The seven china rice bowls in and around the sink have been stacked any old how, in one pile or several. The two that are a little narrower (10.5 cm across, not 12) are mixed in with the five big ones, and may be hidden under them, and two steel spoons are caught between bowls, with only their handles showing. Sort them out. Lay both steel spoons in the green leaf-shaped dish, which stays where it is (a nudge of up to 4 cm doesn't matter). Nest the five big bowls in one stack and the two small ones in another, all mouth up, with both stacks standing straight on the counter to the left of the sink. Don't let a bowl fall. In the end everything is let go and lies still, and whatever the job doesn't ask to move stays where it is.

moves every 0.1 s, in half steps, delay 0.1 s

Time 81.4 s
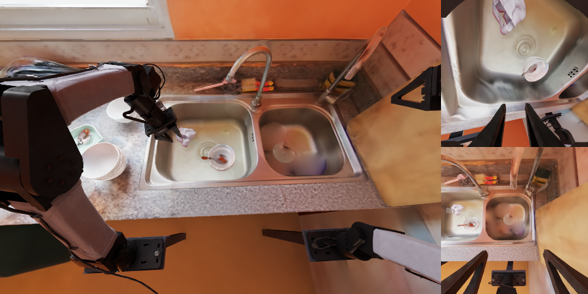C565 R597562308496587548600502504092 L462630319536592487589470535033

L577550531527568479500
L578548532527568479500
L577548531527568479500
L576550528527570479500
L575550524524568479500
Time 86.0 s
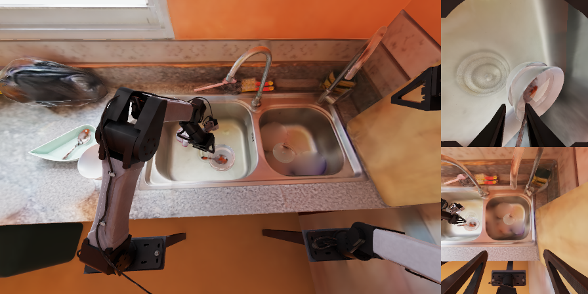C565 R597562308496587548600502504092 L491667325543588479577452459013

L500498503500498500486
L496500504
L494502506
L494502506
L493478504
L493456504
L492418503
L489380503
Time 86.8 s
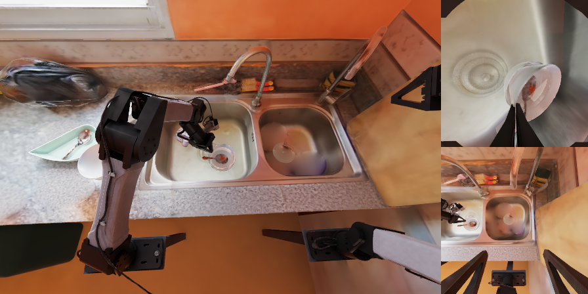C565 R597562308496587548600502504092 L491666324544587478577450460003

L480344497503488503497
L489358500504488496497
L486348494504480493497
L472354483500468494497
L453350471494456494497
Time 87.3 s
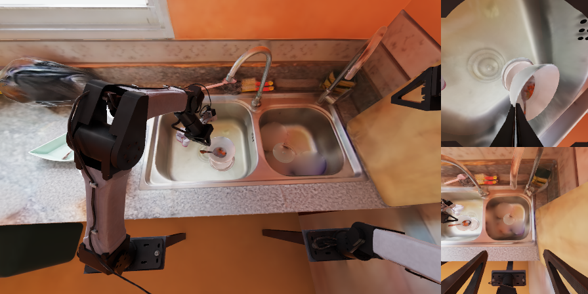C565 R597562308496587548600502504092 L488647324542589484582455465003

L445338471497448494497
L446332478501446493498
L449336478501446493498
L450342473499446493498
L449352466497446492498
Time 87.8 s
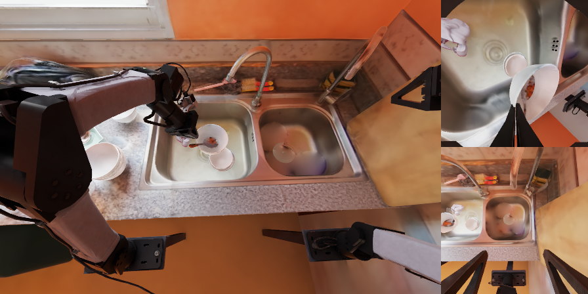C565 R597562308496587548600502504092 L477621320545589498589455493003

L445356462497446494498
L439366456497446494498
L433374454497446494498
L423388452500446494498
L418400449501446496498
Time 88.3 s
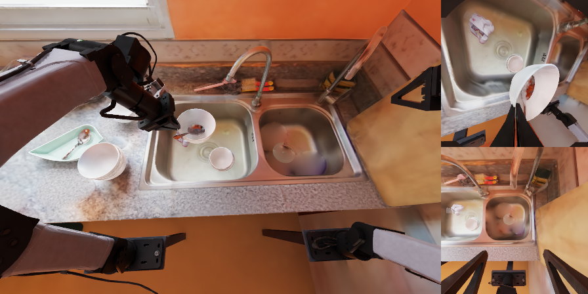C565 R597562308496587548600502504092 L464600313544589512586455524003

L416420448501450496498
L418438447503454494498
L433454454503464494498
L435464455504468496498
L435466455506468497498
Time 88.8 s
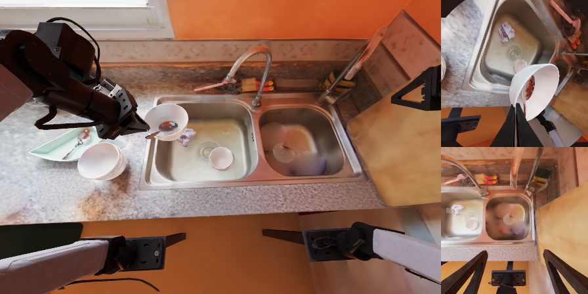C565 R597562308496587548600502504092 L448592305538590522575456550003

L432468455508470497498
L428468454510468499498
L428470454510470499498
L431474456510472499498
L430478454511472500498
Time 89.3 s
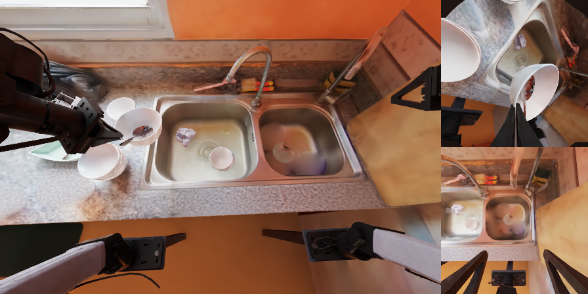C565 R597562308496587548600502504092 L432591297532590530560457568003

L430478454511474500498
L435478455513478501498
L435476458511478503498
L438478458511478503498
L443480458511480503498
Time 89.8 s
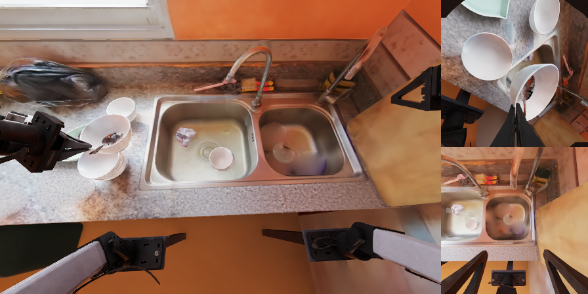C565 R597562308496587548600502504092 L417591289524591535543458580003

L446482461513482504498
L456486465513486504498
L466486472513488504498
L474484477513492504498
L486482486514496506498
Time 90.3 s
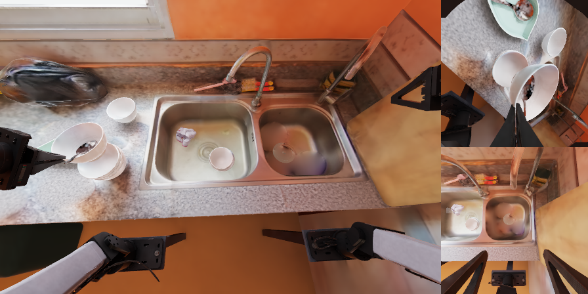C565 R597562308496587548600502504092 L403592282517591538526459587003

L494488492514498506498
L503496497513500504498
L503496500514502506498
L497492506517500508498
L494490509518498510498
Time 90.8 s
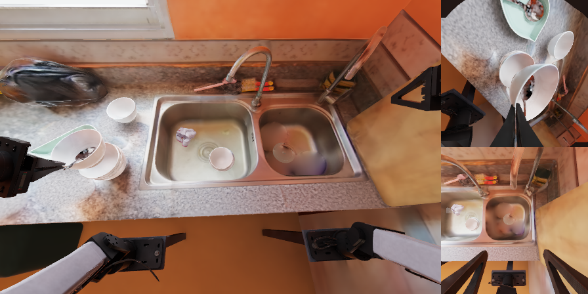C565 R597562308496587548600502504092 L403595279518591536523460589003

L493490510518498510498
L493488510518498510498
L493484510518498510498
L494478511518498510498
L494474511518500510498
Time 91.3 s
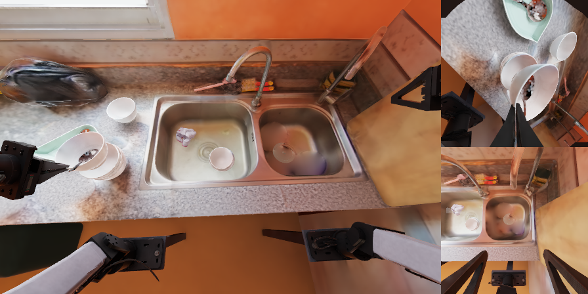C565 R597562308496587548600502504092 L403598279517591537522460589003

L496474510517500508498
L496474510517500508498
L497474508516500507498
L497478508514500506498
L500484508511502503498
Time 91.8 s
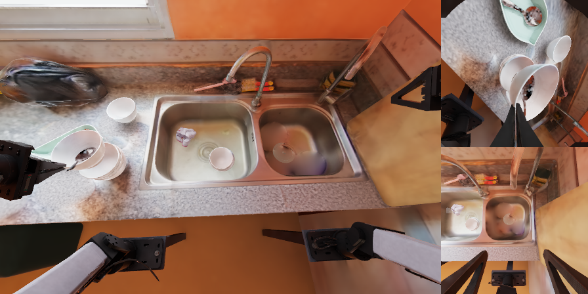C565 R597562308496587548600502504092 L402596279513590541523457587003

L500492508507502501498
L501496507
L501498504
hold
hold
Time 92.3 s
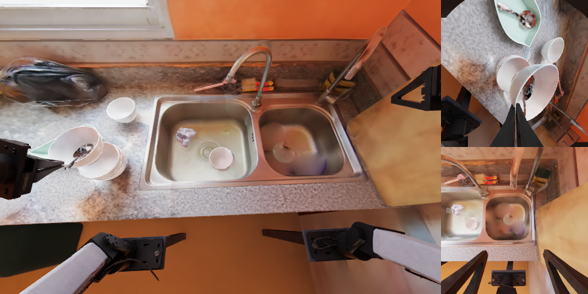C565 R597562308496587548600502504092 L402595280512589544523454586003

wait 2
L501518501503502500498
L501534501504504501498
L501560501508506500498
L496574504513510504498
L492574506516510507498
